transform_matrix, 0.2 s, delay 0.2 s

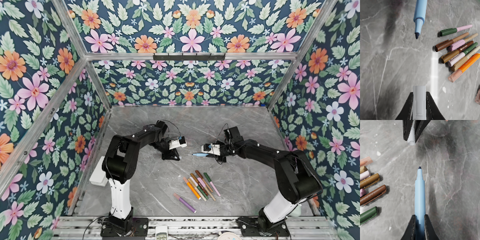R 324 -89 79, 18 68 -71, 98 -3 22, 14. L 315 76 61, -19 -66 -73, -95 -7 30, 14. Camera -113 57 903, 64 1 -77, 0 -100 -1
right matrix: -0.123 0.975 0.183 0.324 0.735 -0.035 0.677 -0.089 0.667 0.218 -0.713 0.079; gripper: 0.014
left matrix: 0.251 -0.950 -0.186 0.315 -0.752 -0.071 -0.655 0.076 0.609 0.305 -0.732 0.061; gripper: 0.014

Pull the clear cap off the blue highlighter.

right matrix: 0.058 0.971 0.231 0.339 0.748 -0.195 0.635 -0.140 0.662 0.136 -0.737 0.070; gripper: 0.000
left matrix: 0.337 -0.941 -0.031 0.340 -0.701 -0.229 -0.676 0.123 0.629 0.249 -0.737 0.066; gripper: 0.000
